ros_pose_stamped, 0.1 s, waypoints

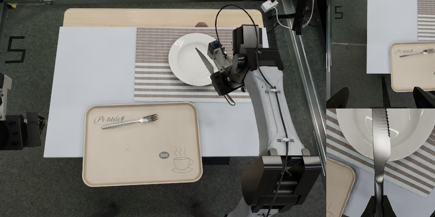R 431 -216 129, 20 10 -98, 44 -90 -1, 13. L 271 275 302, 46 -1 -89, 1 -100 2, 92. Camera 138 -23 832, 29 -2 -96, -1 -100 2
right_pose: {position: {x: 0.4311, y: -0.2165, z: 0.1287}, orientation: {x: -0.968, y: -0.224, z: -0.108, w: 0.029}}
right_gripper: {position: 0.0126}
left_pose: {position: {x: 0.2707, y: 0.2751, z: 0.3019}, orientation: {x: 0.972, y: 0.005, z: 0.237, w: 0.007}}
left_gripper: {position: 0.0922}

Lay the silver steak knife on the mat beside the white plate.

right_pose: {position: {x: 0.4816, y: -0.2736, z: 0.1239}, orientation: {x: -0.993, y: -0.024, z: -0.115, w: 0.006}}
right_gripper: {position: 0.0000}
left_pose: {position: {x: 0.2707, y: 0.2750, z: 0.3020}, orientation: {x: 0.972, y: 0.005, z: 0.237, w: 0.007}}
